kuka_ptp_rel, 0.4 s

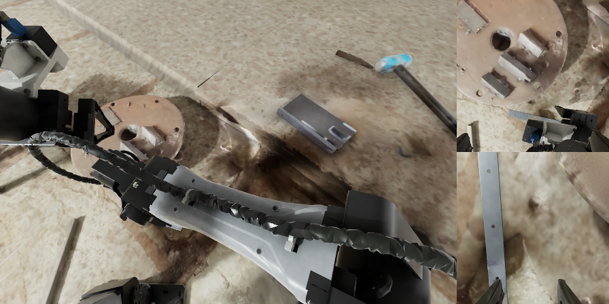R joints 64 119 94 -45 1 -10, 212 199 67, 17 30 -94, 96 -28 8, 46. L joints 12 76 97 -85 6 12, 268 271 297, 45 -2 -89, -2 -100 1, 93. Camera 93 26 538, 49 1 -87, 1 -100 -1

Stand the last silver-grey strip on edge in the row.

R: PTP_REL {A1 1.23, A2 2.84, A3 3.13, A4 -0.36, A5 -0.65, A6 0.33}
